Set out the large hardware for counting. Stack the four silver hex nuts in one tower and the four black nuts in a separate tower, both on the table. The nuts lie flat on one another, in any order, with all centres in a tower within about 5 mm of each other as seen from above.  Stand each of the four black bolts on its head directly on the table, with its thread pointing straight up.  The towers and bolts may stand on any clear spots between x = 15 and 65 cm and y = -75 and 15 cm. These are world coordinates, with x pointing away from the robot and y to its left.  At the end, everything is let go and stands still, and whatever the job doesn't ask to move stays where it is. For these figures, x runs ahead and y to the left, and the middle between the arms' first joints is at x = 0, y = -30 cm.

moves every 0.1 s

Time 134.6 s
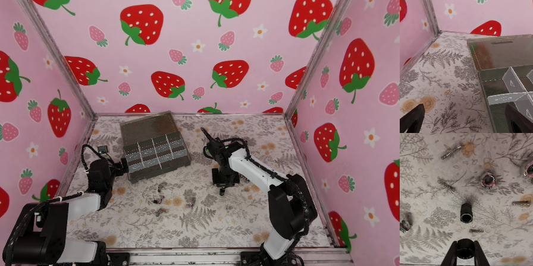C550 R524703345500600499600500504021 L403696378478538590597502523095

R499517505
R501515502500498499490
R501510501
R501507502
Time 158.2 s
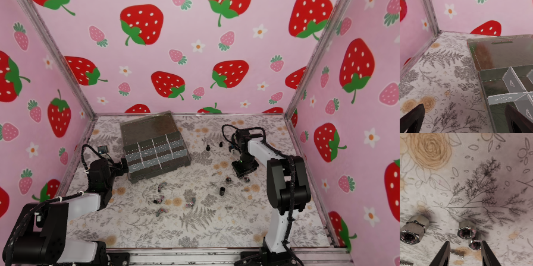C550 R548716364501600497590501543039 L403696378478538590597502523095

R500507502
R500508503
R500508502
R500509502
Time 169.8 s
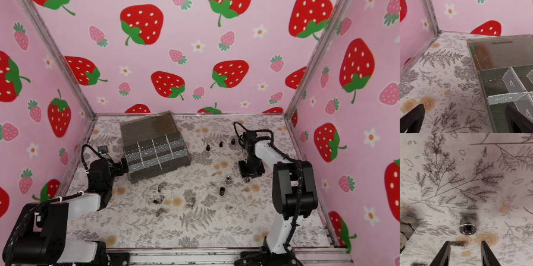C550 R554715360500600497600500507038 L403696378478538590597502523095

R502503503
R502500503
R502500502
hold
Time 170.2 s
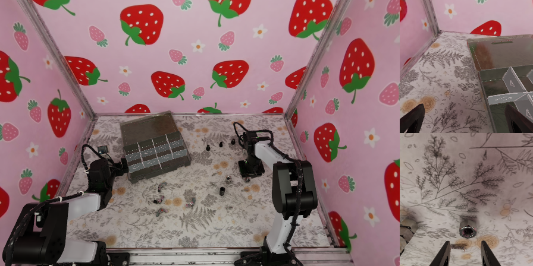C550 R554715361500600498600500507038 L403696378478538590597502523095

hold
hold
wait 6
R500503500500499500500
R501505500
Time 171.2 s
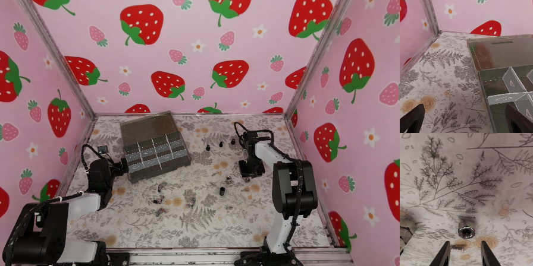C550 R554715361500600498600500507038 L403696378478538590597502523095

R502506500500498500500
R502508499
R501510498
R500509498
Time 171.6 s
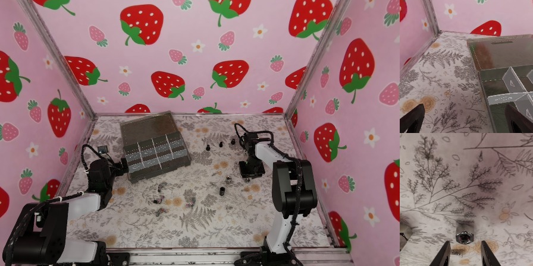C550 R555718361500600498600500506038 L403696378478538590597502523095

R500509499
R500508500
R500507500
R500506499
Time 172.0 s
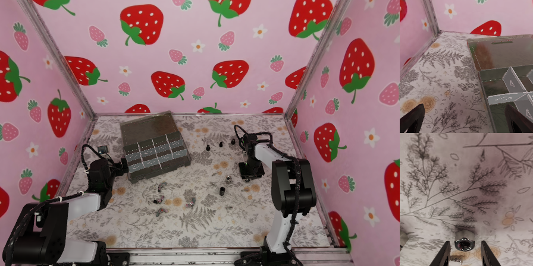C550 R555720361500600498600500506038 L403696378478538590597502523095

R500506499
R500506499
R500507498
R500505498
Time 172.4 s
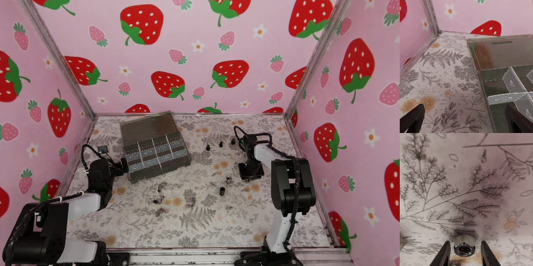C550 R555721361500600498600500506038 L403696378478538590597502523095

R500503498
R500502499
R500501498
R500501498
R500501498
R500501498
R500501498
R500501498
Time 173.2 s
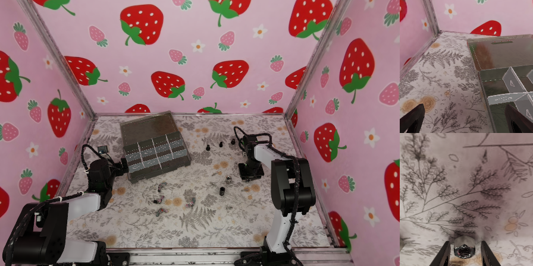C550 R555721361500600498600500507038 L403696378478538590597502523095

R500501498
R500501498
hold
hold
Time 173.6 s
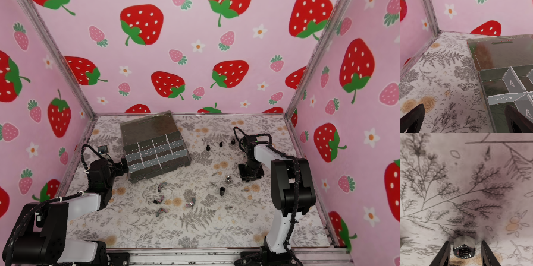C550 R555722361500600498600500508038 L403696378478538590597502523095

hold
hold
R500500500500500500477
R500500500500500500477
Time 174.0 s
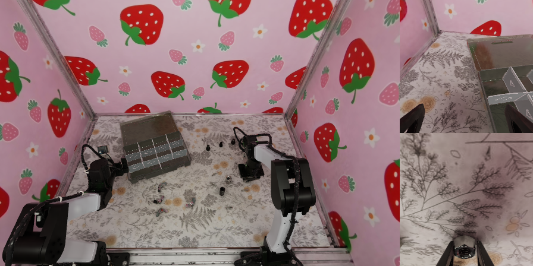C550 R555722361500600498600500508028 L403696378478538590597502523095

R500500500500500500487
R500500500500500500493
R500500500500500500493
R500500500500500500493
R499491505503500500490
R499483510506500500490
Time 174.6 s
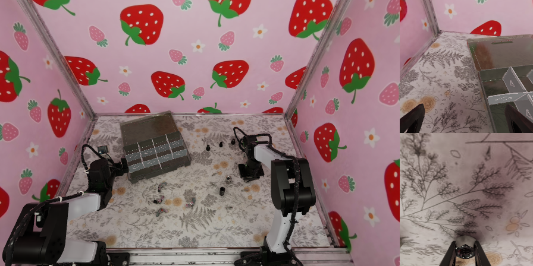C550 R555722361500600498600500508023 L403696378478538590597502523095

R499478509506500500490
R499473508505500500490
R494459505504498500490
R488448501503496500490
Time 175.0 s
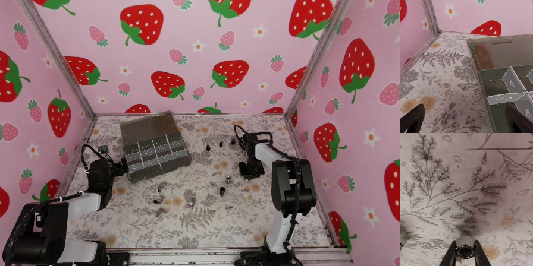C550 R554718362500600499600500508023 L403696378478538590597502523095

R476441497502492500490
R464440492501488500490
R455449493501485500490
R453459494502485500490
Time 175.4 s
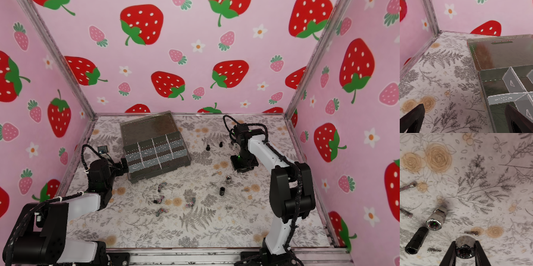C550 R543703362500600501598500522023 L403696378478538590597502523095

R460479496501487500490
R466495498501489500490
R480511498499494499490
R489521499497497499490
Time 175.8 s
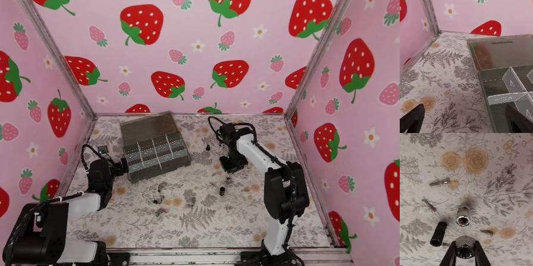C550 R533703360500600500594500533023 L403696378478538590597502523095

R496519498
R499515498499499499490
R498506500
R497501502
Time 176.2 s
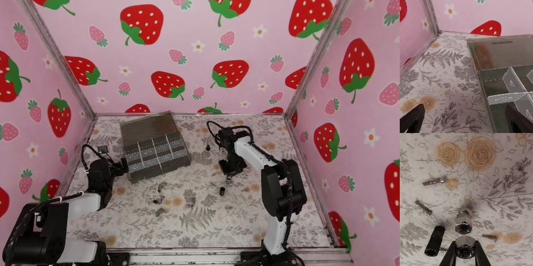C550 R533708359501600497594500533023 L403696378478538590597502523095

R497499502
R497499501
R498499501
R498499501
R498499501
R498499500
R498499500
R498499500
R498499500
R498499500
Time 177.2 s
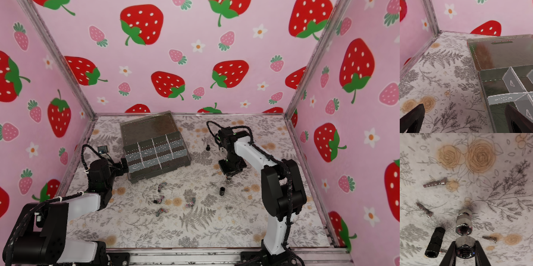C550 R533708359501600497594500533023 L403696378478538590597502523095

R498499500
hold
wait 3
R500502500
R500505498
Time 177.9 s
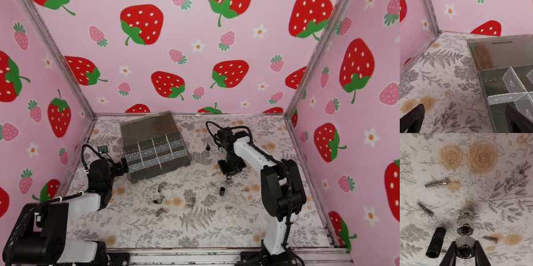C550 R533708359501600498594499534023 L403696378478538590597502523095

R500505498
R500506498
R500506500
R500505501
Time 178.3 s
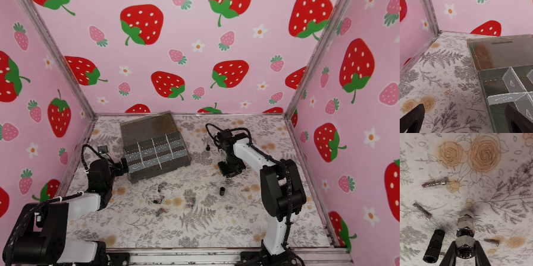C550 R533710359502600498594499534023 L403696378478538590597502523095

R500504501
R499504501
R500505500
R500506499
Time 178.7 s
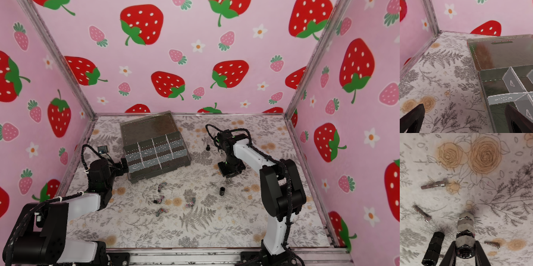C550 R533711359501600498594499534023 L403696378478538590597502523095

R500505499
R500504500
R500503500
R500503499
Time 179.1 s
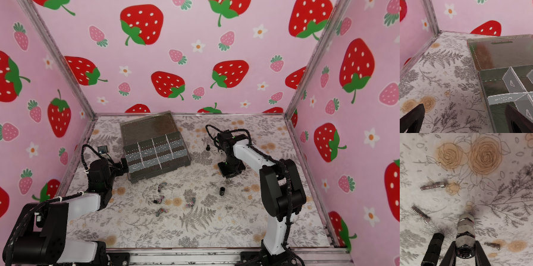C550 R533711359501600499594499534023 L403696378478538590597502523095

R500503499
R500502499
R500502499
R500502499
R500502499
R500503499
R500502499
R500502499
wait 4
R501501499499500500517
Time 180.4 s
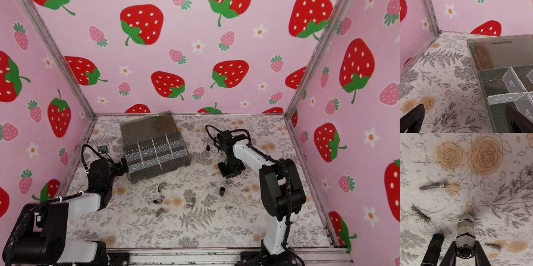C550 R533712359501600498594499534023 L403696378478538590597502523095

R500500499499500500517
R499490503502500501512
R498481507506500502500
R498477507505500502500
R498472506505500502500
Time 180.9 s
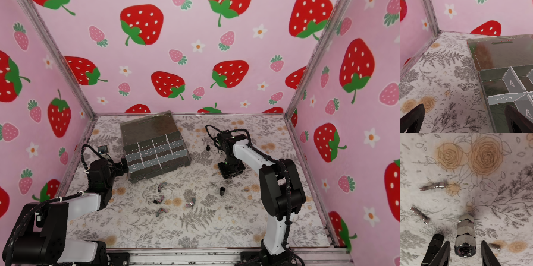C550 R532711359501600499594499534038 L403696378478538590597502523095

R500459505509499504500
R502449502513498506500
R505439501524496510506
R506436502532494514506
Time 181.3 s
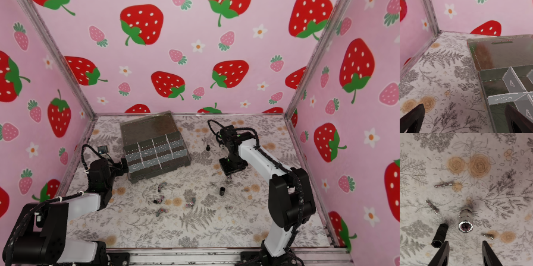C550 R532701360498600508593499535041 L403696378478538590597502523095

R510446498536491516500
R511455501539489518500
R510470501537488518500
R507477501536488517500
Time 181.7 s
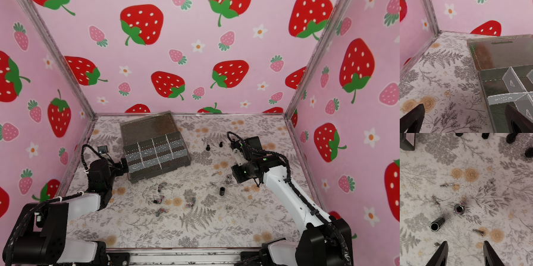C550 R540690354481589541591500541044 L403696378478538590597502523095

R505492501526489513500
R504502500517491508500
R499499505511493506500
R496493508509495504500
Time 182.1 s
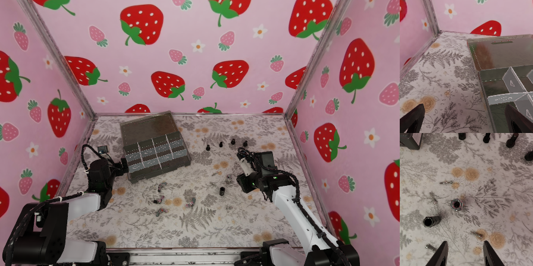C550 R543695351474584548589501546044 L403696378478538590597502523095

R494485510510496504500
R495484510509497504500
R496486508508497504500
R496487507507498503500
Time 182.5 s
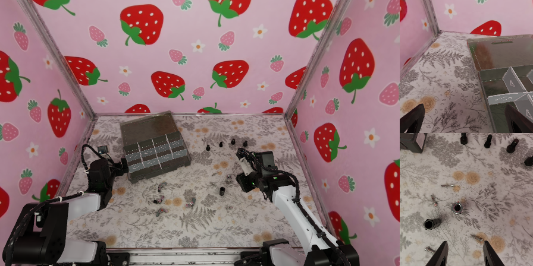C550 R542694352473582550588500547044 L403696378478538590597502523095

R497487506507498503500
R497487506507498503500
R497488506506498503500
R497488506506498503500
R497487506506498503500
R497488506506499503500
R497488506506499503500
R497488506506499503500
R497488506506499503500
R497487506506499503500
R497488505506499503500
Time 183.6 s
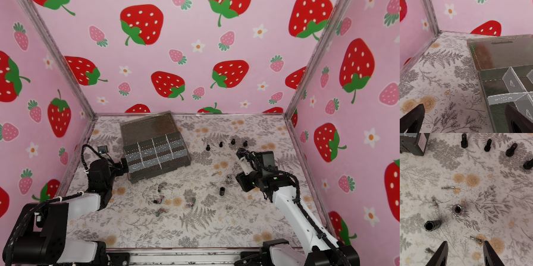C550 R542694352472581551588500548044 L403696378478538590597502523095

R498491504505499503500
R499493503503499502500
R499496502
R499496502
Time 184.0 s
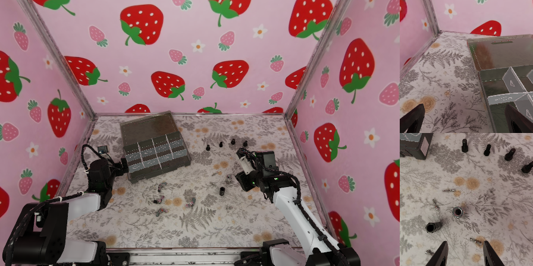C550 R541692353471580553588500548044 L403696378478538590597502523095

R499496502
R499496502
R499496502
R499496502
R500496502
R500496502
R500497502
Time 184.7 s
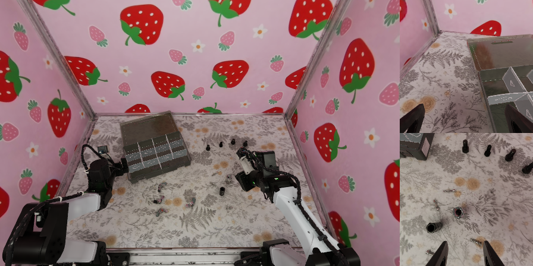C550 R541692353470579553587501549044 L403696378478538590597502523095

R500497502
R500497502
R500497501
R500497501
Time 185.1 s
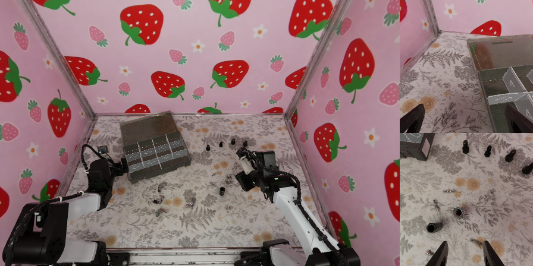C550 R541692353470579553587501549044 L403696378478538590597502523095

R500497501
R500497501
R500497501
